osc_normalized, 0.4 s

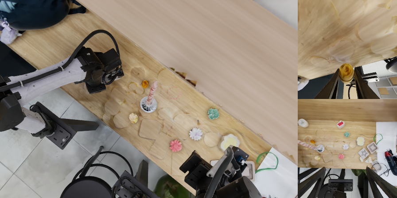R 278 -291 314, 48 0 -88, 1 -100 1, 92. L 266 187 71, -16 15 -98, -56 -83 -4, 32. Camera 261 -98 868, 11 8 -99, 60 -80 0

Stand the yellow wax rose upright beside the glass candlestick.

[0.000, 0.000, 0.000, 0.000, 0.000, 0.000, -1.00, -0.115, -0.568, 0.021, -0.175, -0.565, 0.364, 0.42]
